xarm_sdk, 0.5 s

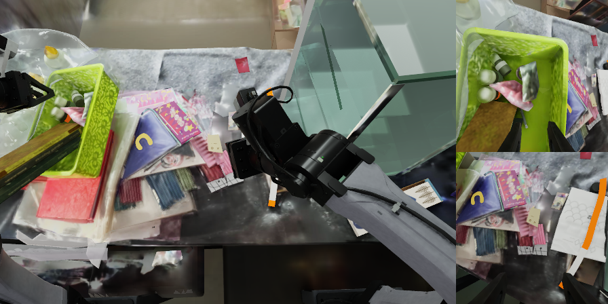R 312 -49 232, 49 28 -83, 33 -94 -13, 58. L 456 388 233, 50 -36 -79, -4 -92 39, 29. Camera 74 -8 773, 40 -1 -92, -3 -100 0
right.set_servo_cartesian([311.8, -49.0, 232.4, -171.3, -33.3, 14.6])
right.set_gripper_position(539)
left.set_servo_cartesian([456.1, 388.1, 233.0, 153.8, -28.2, 10.3])
left.set_gripper_position(270)

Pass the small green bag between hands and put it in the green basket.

right.set_servo_cartesian([311.6, -49.2, 232.2, -171.4, -33.2, 14.7])
right.set_gripper_position(544)
left.set_servo_cartesian([453.9, 389.8, 239.3, 154.2, -29.3, 10.2])
left.set_gripper_position(273)
